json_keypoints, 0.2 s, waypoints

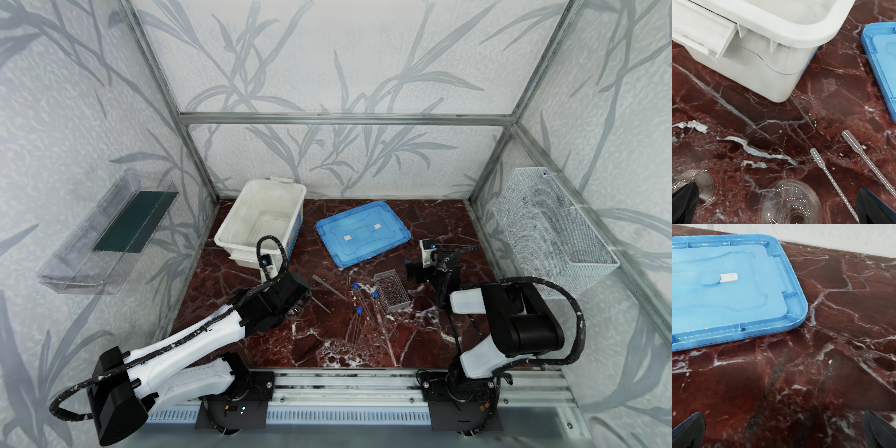R 381 -260 64, 86 16 -48, 21 -98 5, 95. L 229 203 154, 72 14 -68, 28 -96 9, 95. Camera -144 33 884, 64 0 -77, 0 -100 0
{"right": {"points": [277.3, -278.5, 121.8, 368.7, -203.4, 60.8, 392.5, -315.9, 66.6]}, "left": {"points": [142.5, 185.6, 235.5, 245.1, 147.9, 159.7, 213.1, 258.1, 149.1]}}

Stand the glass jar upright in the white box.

{"left": {"points": [120.8, 157.6, 224.4, 220.2, 127.6, 141.2, 182.5, 236.4, 136.7]}}
